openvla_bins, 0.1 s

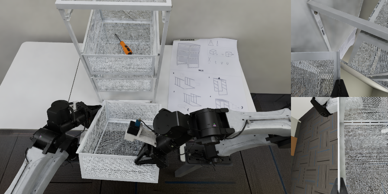R -21 196 535, -72 60 34, 5 -45 89, 3. L -205 46 770, 61 -35 71, 5 -88 -48, 3. Camera 828, 2 -50 -87

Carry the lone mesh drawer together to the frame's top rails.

128 128 128 128 128 128 0 128 128 128 128 128 128 0
